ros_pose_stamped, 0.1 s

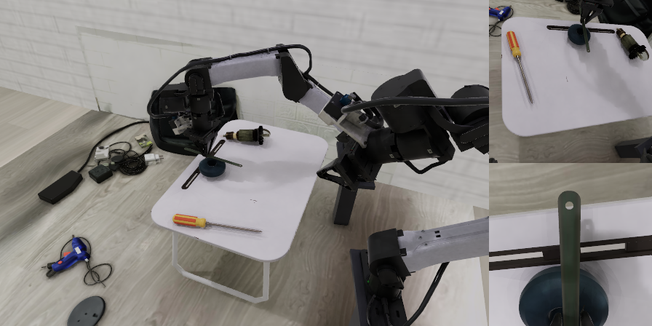R 463 -134 64, -3 0 -100, -35 -93 1, 10. L 140 146 290, 64 -49 -59, -41 -87 27, 90. Camera 235 687 679, 11 -78 -61, -99 -14 0
right_pose: {position: {x: 0.4634, y: -0.1344, z: 0.0642}, orientation: {x: 0.983, y: -0.180, z: -0.016, w: 0.001}}
right_gripper: {position: 0.0104}
left_pose: {position: {x: 0.1400, y: 0.1456, z: 0.2901}, orientation: {x: 0.881, y: -0.138, z: 0.397, w: 0.215}}
left_gripper: {position: 0.0898}

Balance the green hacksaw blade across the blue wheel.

right_pose: {position: {x: 0.4682, y: -0.1277, z: 0.0692}, orientation: {x: 0.983, y: -0.184, z: -0.004, w: -0.002}}
right_gripper: {position: 0.0000}
left_pose: {position: {x: 0.1400, y: 0.1456, z: 0.2900}, orientation: {x: 0.882, y: -0.139, z: 0.396, w: 0.215}}
left_gripper: {position: 0.0901}
